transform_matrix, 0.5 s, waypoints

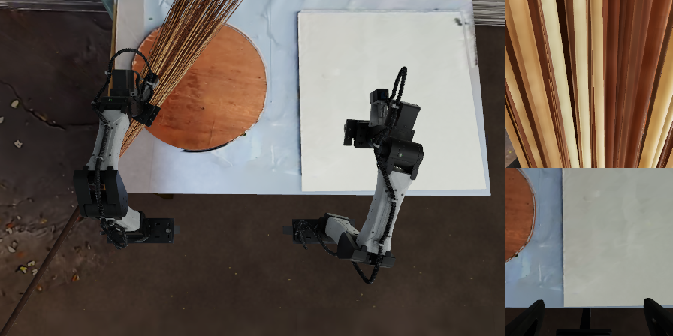R 274 -339 308, 47 2 -88, 0 -100 -3, 94. L 388 293 96, 33 -6 -94, -50 -86 -12, 81. Camera 8 18 1278, 16 -6 -99, 0 -100 6
right matrix: 0.883 0.001 0.470 0.274 -0.011 -1.000 0.023 -0.339 0.470 -0.025 -0.882 0.308; gripper: 0.094
left matrix: 0.803 -0.498 0.328 0.388 -0.507 -0.859 -0.063 0.293 0.314 -0.115 -0.943 0.096; gripper: 0.081

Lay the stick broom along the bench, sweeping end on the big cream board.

right matrix: 0.882 0.001 0.470 0.274 -0.011 -1.000 0.023 -0.339 0.470 -0.025 -0.882 0.308
left matrix: 0.699 -0.645 0.311 0.365 -0.643 -0.756 -0.123 0.234 0.314 -0.114 -0.943 0.118; gripper: 0.040
